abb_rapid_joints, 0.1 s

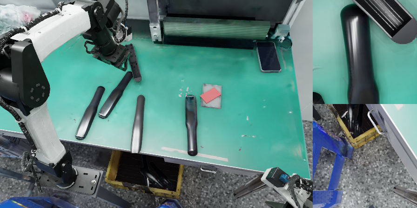R joints 102 28 27 -63 22 36, 35 -219 109, 29 49 -82, 87 -50 1, 36. L joints -11 110 94 -66 1 9, 386 286 130, 13 -5 -99, -34 -94 0, 65. Camera -83 -2 717, 48 17 -86, 19 -98 -9
T_ROB_R: MoveAbsJ [101.9,27.9,27.3,-62.6,22.3,36.3], vmax, fine, tool0;
T_ROB_R: g_MoveTo 36.0;
T_ROB_L: MoveAbsJ [-11.0,110.0,93.7,-66.1,1.2,9.1], vmax, fine, tool0;
T_ROB_L: g_MoveTo 65.4;

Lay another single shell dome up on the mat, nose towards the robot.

T_ROB_R: g_MoveTo 35.8;
T_ROB_L: MoveAbsJ [-10.2,113.0,96.5,-65.2,-0.7,5.0], vmax, fine, tool0;
T_ROB_L: g_MoveTo 65.8;
